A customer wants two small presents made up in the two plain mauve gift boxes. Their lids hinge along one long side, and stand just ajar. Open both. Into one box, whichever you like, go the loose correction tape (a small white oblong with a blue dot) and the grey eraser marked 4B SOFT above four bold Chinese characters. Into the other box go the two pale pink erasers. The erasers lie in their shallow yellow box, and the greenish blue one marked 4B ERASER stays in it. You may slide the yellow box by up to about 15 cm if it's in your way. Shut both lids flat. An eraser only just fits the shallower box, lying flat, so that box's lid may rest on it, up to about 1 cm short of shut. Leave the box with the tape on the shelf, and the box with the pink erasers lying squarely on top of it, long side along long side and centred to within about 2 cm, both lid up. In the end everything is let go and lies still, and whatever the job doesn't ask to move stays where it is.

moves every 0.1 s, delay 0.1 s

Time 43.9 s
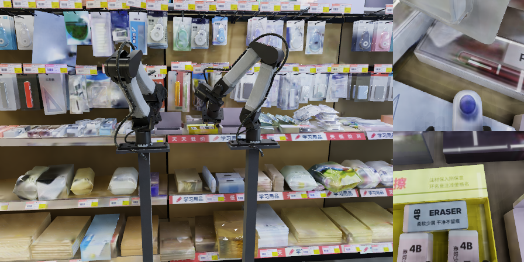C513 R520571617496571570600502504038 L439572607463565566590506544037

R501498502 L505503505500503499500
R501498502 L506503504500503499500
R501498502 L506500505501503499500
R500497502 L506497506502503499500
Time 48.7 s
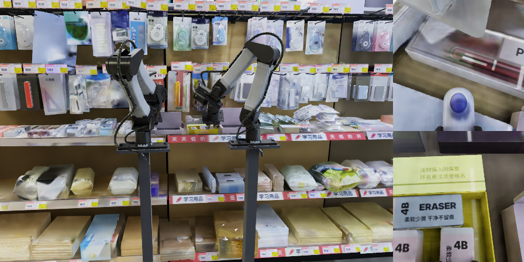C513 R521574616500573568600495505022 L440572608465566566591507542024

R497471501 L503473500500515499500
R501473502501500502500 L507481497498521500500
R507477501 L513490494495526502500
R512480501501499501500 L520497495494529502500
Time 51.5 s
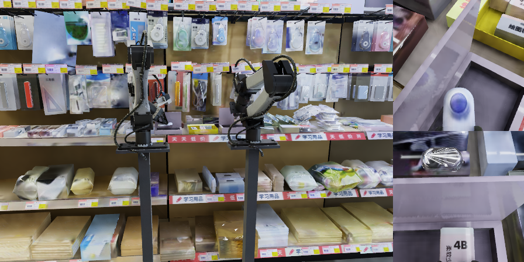C513 R553563621498568573600497505022 L463569612559567545556506418024

R494499501501498502500 L503497498498501497500
R495499501501498502500 L504497498498501497500
R495498502501498503500 L504497498498501497500
R495498502501498503500 L503497499498501497500
R495498502501498503500 L503497499498501497500
R494497502502498503500 L503497499498501497500
R494497502502498503500 L504497499499501497500
R494497502502498503500 L503497499499501497500
R494497502502498503500 L503497499499501497500
R495497502502498503500 L503497499499501497500
R495497502502498503500 L504497499499501497500
R495497502502498503500 L504497499499501497500
R494497502502498503500 L504497499499501497500
R495502501498497502500 L503505498499502497500
R497508501495497502500 L503513497499502497500
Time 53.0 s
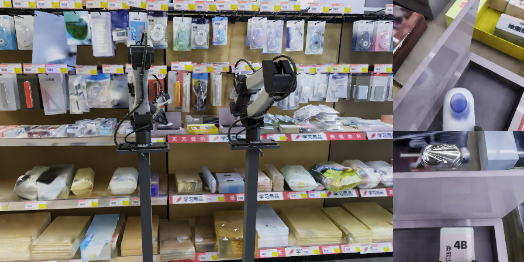C513 R553564620499569572600497505022 L464569612559567545556505418024

R497513501496497502500 L503518497499502497500
R496512503499497502500 L503519497500502497500
R494506505503497503500 L503513498501502498500
R494503506504497503500 L501506500502502497500
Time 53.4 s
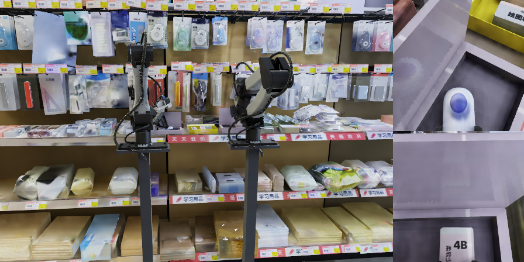C513 R554570619499574567600497505022 L464575611561568542555502417024

R494503507504498503500 L500501500502501497500
R494503507504498503500 L499500499501501496500
R494504507504498503500 L499499498501501496500
R494503507504498503500 L500499497500502496500
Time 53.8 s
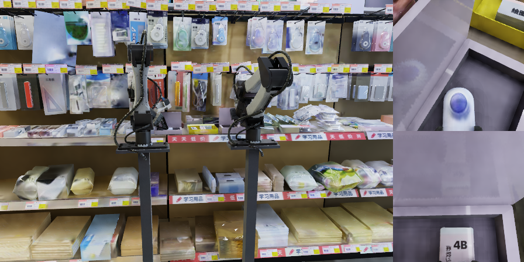C513 R554573619499574567600497506022 L463575612561566543555503417024

R494500507505498503500 L501499497500502496500
R494497507505498503500 L501501497500501498500
R494495506504498503500 L500501498500500500500
R495495505503498502500 L500501498
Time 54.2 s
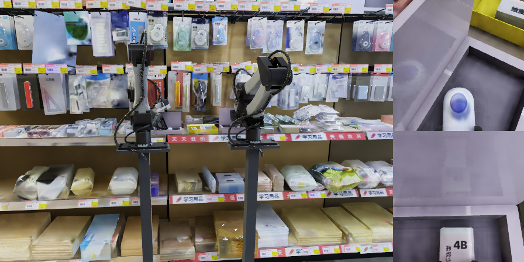C513 R554574620499573568600497505022 L463575611562566543555503416024

R495495505503498502500 L500501498
R495495505503498502500 L500501498
R495495505503498502500 L500501498
R495495505503498502500 L500501498
R495495505503498502500 L500501498
R495496504503498502500
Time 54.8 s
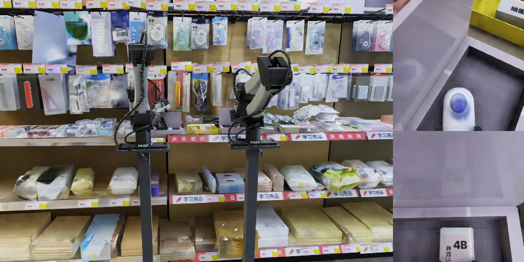C513 R554574620498573569600497506022 L463576611562566543555503416024

R496497503502498502500
R497498502
hold
hold
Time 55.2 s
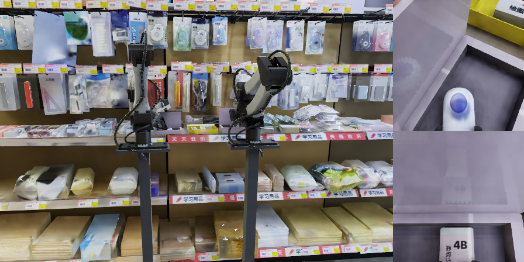C513 R553573621496572570600498507022 L463576611562566543555503416024

hold
hold
R500500500500500500514 L500500500500500500514
R500500500500500500510 L500500500500500500507
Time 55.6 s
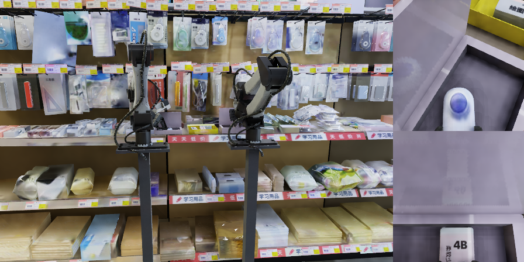C513 R553573621496571570600499508024 L463576611562566543555503416026

R500500500500500500506
hold
hold
R501501499
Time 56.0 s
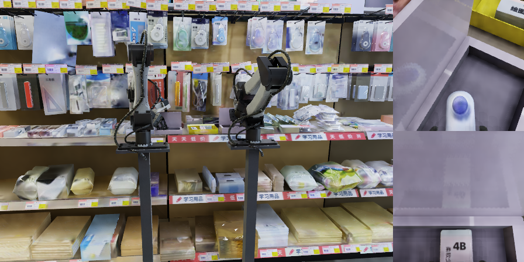C513 R553573621495571570600499508032 L463575611562566543555504416031

R501501499
R501491497 L499490498
R501480496 L498479497
R501475495 L497474498
R500473496 L497473501
R492481496 L500480495501494498500
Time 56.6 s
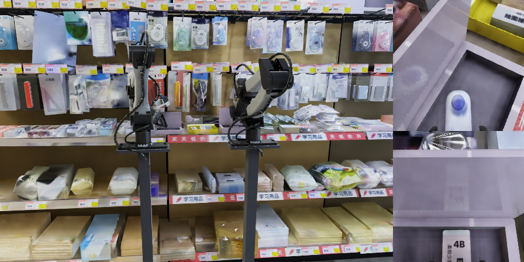C513 R553566621495569573600499508032 L462570611561566544555505417031

R485490495496501500500 L504484489501487496500
R472493498497502501500 L506490487502481496500
R468494501499505502500 L506497489500477496500
R478493503500508501500 L503501497498481497500
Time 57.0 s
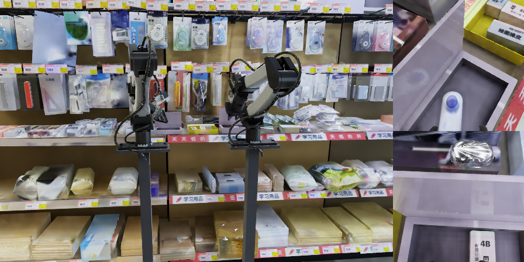C513 R543565619489573568599500516032 L464566605556562554565508424031

R479490507503510502504 L498500503497480498500
R475487510505511503500 L496498507496479500500
R470488509506509503500 L496500505496479501500
R466489507506509503500 L495498505497478501500
